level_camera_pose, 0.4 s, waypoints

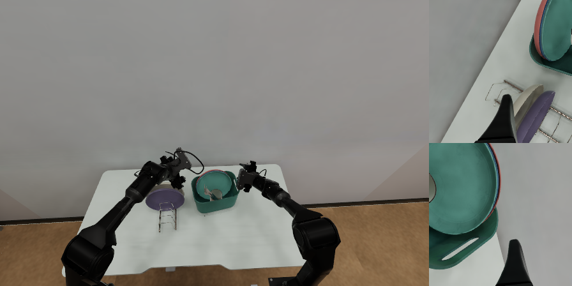R 144 774 562, -40 51 76, 19 -77 61, 60. L -140 684 493, 19 78 59, 55 41 -72, 69. Camera 1056, 1 72 70, 100 -2 0
R536693391460551576519423561060 L465671373519578559555541428069

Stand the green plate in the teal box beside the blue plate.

R536692391459549577520422560060 L465671373519578559555541428070
